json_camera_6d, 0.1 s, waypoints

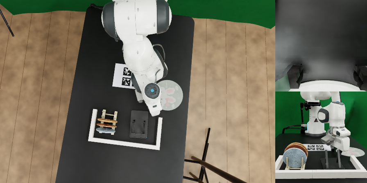R 70 44 1240, 1 16 99, -27 -95 16, 60. Camera 1242, 0 -17 -99
{"arm": {"position": [0.070, 0.044, 1.240], "rotation": [-0.963, 0.268, -0.038, -0.270, -0.950, 0.156], "gripper": 0.060}}

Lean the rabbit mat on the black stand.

{"arm": {"position": [0.074, 0.045, 1.240], "rotation": [-0.963, 0.265, -0.040, -0.268, -0.951, 0.155], "gripper": 0.060}}
